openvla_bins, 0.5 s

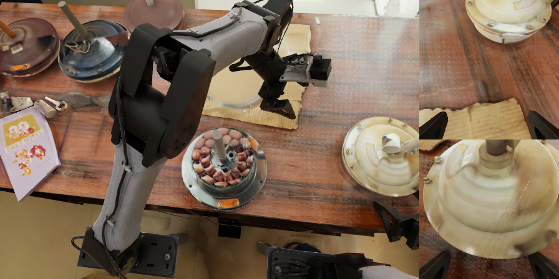R 408 130 515, -18 -46 87, 97 -24 7, 92. L 209 -97 568, 71 51 49, -44 86 -26, 92. Camera 575, -5 -35 -94

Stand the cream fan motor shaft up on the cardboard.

104 103 137 144 103 129 255 126 136 145 121 128 125 255
